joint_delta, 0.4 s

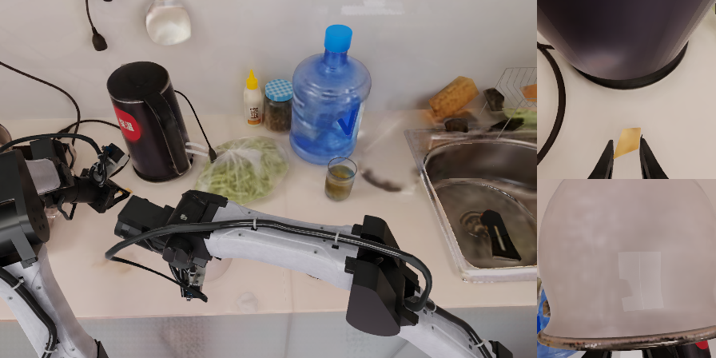R joints 70 141 136 -67 40 -110, 285 157 123, 68 1 -73, 7 99 8, 23. L joints 21 120 74 -21 35 53, 457 389 14, 52 -41 -75, -63 -78 -1, 24. Camera -103 43 725, 64 -2 -77, -3 -100 0

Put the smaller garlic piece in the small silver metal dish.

R501501509495503499501 L508441505438499511494
